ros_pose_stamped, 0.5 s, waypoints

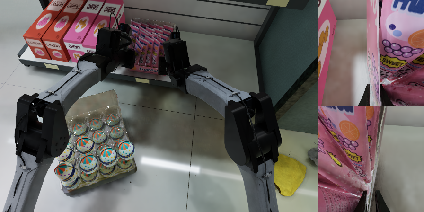R 610 -100 54, 84 6 -54, 3 -100 -6, 14. L 652 51 50, 76 -35 -54, -37 -93 8, 14. Camera 9 -17 641, 56 -5 -83, -3 -100 4
right_pose: {position: {x: 0.6103, y: -0.0995, z: 0.0537}, orientation: {x: -0.877, y: 0.003, z: -0.480, w: 0.035}}
right_gripper: {position: 0.0139}
left_pose: {position: {x: 0.6517, y: 0.0511, z: 0.0500}, orientation: {x: 0.866, y: -0.145, z: 0.462, w: 0.125}}
left_gripper: {position: 0.0135}

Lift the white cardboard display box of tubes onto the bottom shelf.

right_pose: {position: {x: 0.6143, y: -0.1060, z: 0.1001}, orientation: {x: -0.855, y: 0.018, z: -0.517, w: 0.039}}
right_gripper: {position: 0.0135}
left_pose: {position: {x: 0.6537, y: 0.0546, z: 0.0829}, orientation: {x: 0.853, y: -0.143, z: 0.486, w: 0.128}}
left_gripper: {position: 0.0130}
